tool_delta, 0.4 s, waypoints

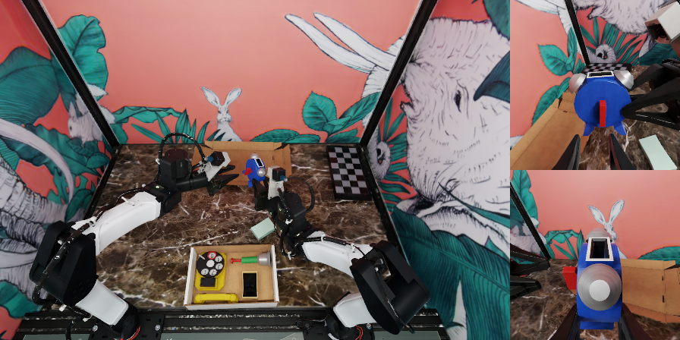R 17 648 494, -43 6 90, 88 23 41, 32. L -64 619 505, 87 23 44, 39 23 -89, 29. Camera 870, 0 77 64, 100 0 0

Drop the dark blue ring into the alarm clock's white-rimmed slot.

R500500500500500500478 L497515465496497496492
